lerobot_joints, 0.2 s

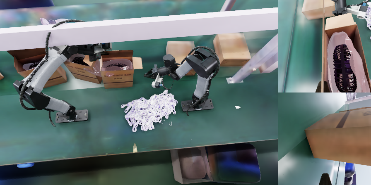R joints 35 105 28 47 -51 -104, 219 -88 76, 1 95 -31, 17 31 94, 0. L joints -38 81 88 -56 25 51, 245 124 313, 22 -69 -69, -95 0 -31, 2. Camera -306 -7 1048, 39 -3 -92, -9 -100 -1
{"right_j1.pos": 34.8, "right_j2.pos": 104.7, "right_j3.pos": 28.0, "right_j4.pos": 47.4, "right_j5.pos": -51.0, "right_j6.pos": -103.6, "right_grip.pos": 0, "left_j1.pos": -37.6, "left_j2.pos": 80.9, "left_j3.pos": 87.9, "left_j4.pos": -56.0, "left_j5.pos": 24.8, "left_j6.pos": 50.5, "left_grip.pos": 2}

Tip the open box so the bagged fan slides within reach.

{"right_j1.pos": 35.5, "right_j2.pos": 106.0, "right_j3.pos": 27.9, "right_j4.pos": 47.8, "right_j5.pos": -50.4, "right_j6.pos": -103.3, "right_grip.pos": 0, "left_j1.pos": -37.3, "left_j2.pos": 80.5, "left_j3.pos": 89.8, "left_j4.pos": -53.9, "left_j5.pos": 26.3, "left_j6.pos": 50.9, "left_grip.pos": 0}
